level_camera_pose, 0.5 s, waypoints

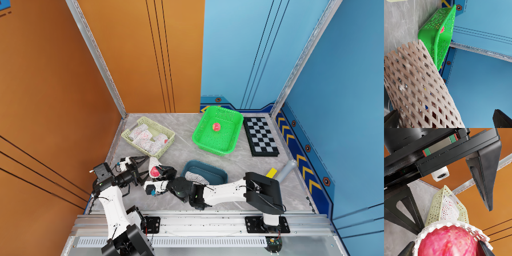R -168 682 315, -79 11 60, 30 -79 53, 59. L -210 681 349, 72 19 67, 1 -96 26, 94. Camera 879, 0 76 65, 100 0 0
R458670329421511560530421553059 L447670337572519567501404526094

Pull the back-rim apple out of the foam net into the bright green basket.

R458671327420511558528421554017 L448671341574519564508402520094
